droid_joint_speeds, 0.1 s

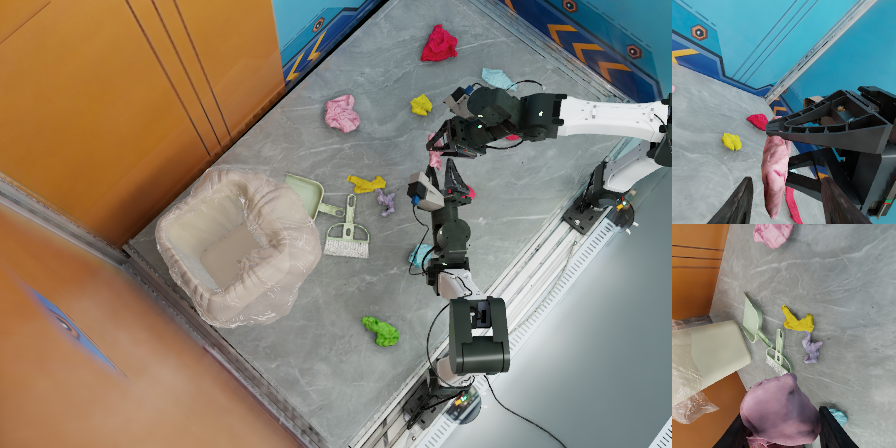R joints 30 88 72 -30 -12 79, 353 -59 189, 49 51 -71, -49 -51 -70, 46. L joints -46 97 35 63 0 -45, 320 -28 191, 70 -72 2, -52 -48 71, 49. Camera 190 471 1410, 17 -20 -97, -74 -67 1

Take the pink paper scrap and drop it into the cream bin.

[0.00, 0.00, 0.00, 0.00, 0.00, 0.00, 0.55, 0.01, 0.08, 0.11, -0.03, 0.01, 0.00, 0.48]
